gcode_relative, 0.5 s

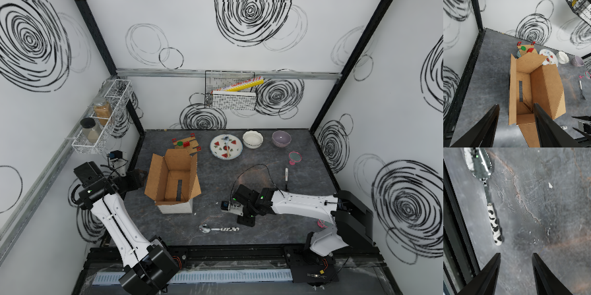R 145 -23 62, 8 28 -96, 98 -20 2, 49. L 239 385 263, 75 -18 -64, 4 -95 31, 56. Camera -138 82 884, 64 -3 -77, -2 -100 2

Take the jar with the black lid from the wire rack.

T1 G91 G1 X83.8 Y-96.2 Z12.5 A6.6 B-4.1 C-26.7 S73.3
T2 G91 G1 X1.2 Y21.6 Z88.7 A13.8 B-3.9 C5.5 S60.8
